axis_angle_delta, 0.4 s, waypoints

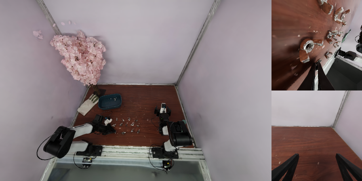R 363 -318 111, 97 -13 -22, -12 -99 7, 93. L 155 133 20, 0 -76 -65, 12 -64 76, 7. Camera -101 -86 930, 63 3 -77, 3 -100 -1

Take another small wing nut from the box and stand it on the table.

right position: 0.0 0.0 0.0; rotation: -0.30 -0.95 0.08 0.1; gripper: 9.3
left position: 0.3 -1.4 0.2; rotation: -0.77 -0.54 -0.33 9.5; gripper: 0.0
